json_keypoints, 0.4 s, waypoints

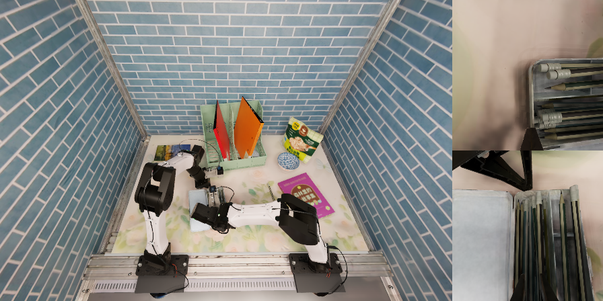R 221 108 56, 62 14 -77, 18 -98 -3, 14. L 339 137 38, -8 -40 -91, -97 -17 16, 0. Camera -123 64 885, 64 -2 -77, -1 -100 1
{"right": {"points": [146.4, 91.7, 148.5, 218.3, 125.0, 56.8, 224.4, 91.8, 55.7]}, "left": {"points": [349.2, 184.7, 148.0, 329.6, 135.1, 40.0, 349.0, 138.5, 36.8]}}

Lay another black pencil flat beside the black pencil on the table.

{"right": {"points": [146.9, 86.6, 147.5, 219.8, 117.4, 55.8, 224.8, 85.2, 54.8]}, "left": {"points": [346.5, 184.3, 137.0, 323.9, 137.6, 28.3, 343.3, 141.0, 24.7]}}
